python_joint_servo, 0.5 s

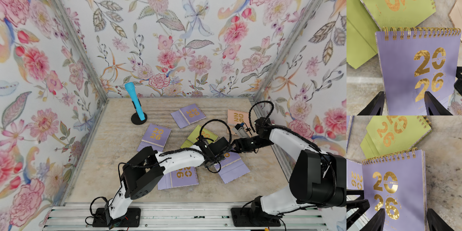R joints -10 92 58 -53 -34 -22, 290 -259 91, 14 55 -82, 27 -82 -50, 56. L joints -64 121 92 -32 -7 -84, 247 -155 81, 33 -39 -86, 29 -82 49, 53. Camera -61 60 798, 64 0 -77, 0 -100 0
right.servo_j([-0.177, 1.600, 1.015, -0.929, -0.598, -0.388])
right.gripper.move(0.056)
left.servo_j([-1.110, 2.103, 1.613, -0.551, -0.124, -1.474])
left.gripper.move(0.053)

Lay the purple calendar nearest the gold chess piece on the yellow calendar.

right.servo_j([0.075, 1.684, 1.135, -0.677, -0.606, 0.104])
left.servo_j([-0.861, 2.017, 1.580, -0.401, 0.171, -1.069])
